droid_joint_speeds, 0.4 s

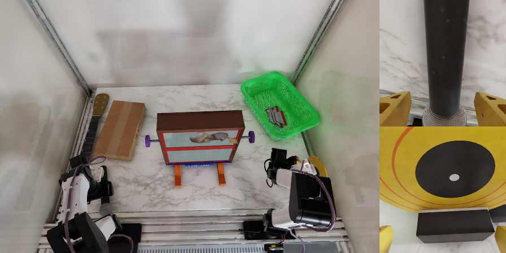R joints -9 86 22 3 57 60, 213 -488 48, 11 -87 -47, -99 -10 -4, 92. L joints 29 66 36 -59 0 13, 141 376 55, 2 1 -100, 25 -97 0, 53. Camera -104 1 986, 52 0 -85, -2 -100 -1

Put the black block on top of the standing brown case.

[-0.10, 0.10, -0.03, 0.16, -0.05, -0.13, 0.00, 0.03, 0.03, -0.04, 0.02, 0.02, 0.02, 0.42]
